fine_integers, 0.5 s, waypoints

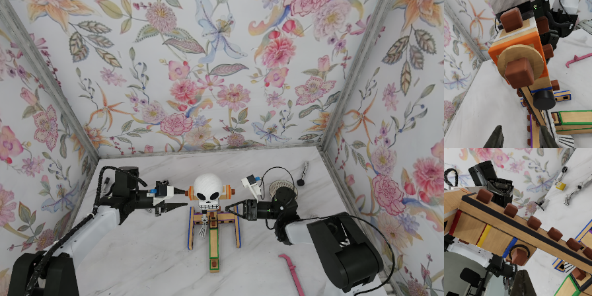R 328 -58 175, 12 99 0, 49 -6 -87, 0. L 353 87 217, 11 -97 -24, -94 -2 -35, 35. Camera -60 -28 866, 70 -3 -72, -6 -100 -2
32811,-5787,17457,-15642,-3161,-5019,0,35252,8657,21742,12594,-16380,13871,3547

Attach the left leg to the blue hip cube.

32648,-5975,17575,-15636,-3154,-5055,0,37700,10640,22160,18456,-12521,9922,3466
